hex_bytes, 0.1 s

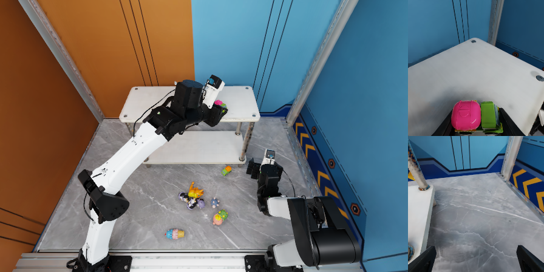R 267 707 435, 24 34 91, 97 -2 -25, 96. L 54 436 497, 65 39 65, 71 -1 -70, 49. Camera 796, 0 77 64, 100 1 0

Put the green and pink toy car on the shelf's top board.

8008008008008008000008008008008058017FB9EF
